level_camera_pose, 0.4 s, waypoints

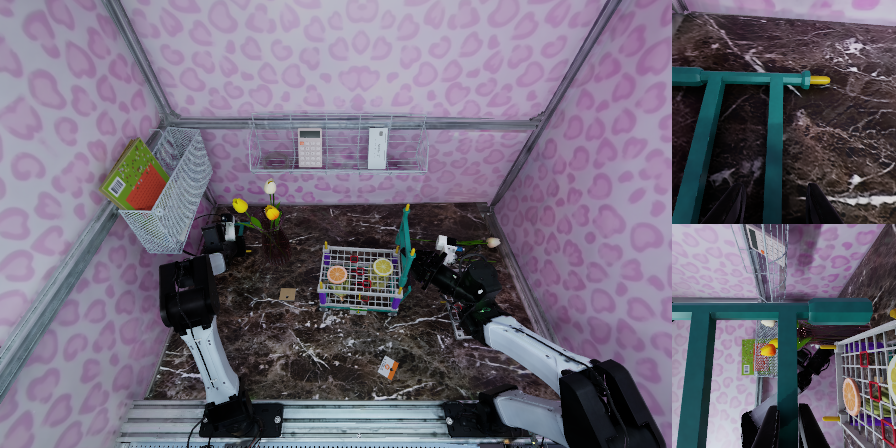R 172 629 415, -76 -1 65, 0 100 1, 12. L -370 848 618, -5 62 78, 100 0 6, 39. Camera 886, -1 77 63, 100 1 0
R543657354424499565500600501012 L408712404495562578600500506039

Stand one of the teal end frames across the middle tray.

R543658353425500566500600500000 L408712404495562578600500506037
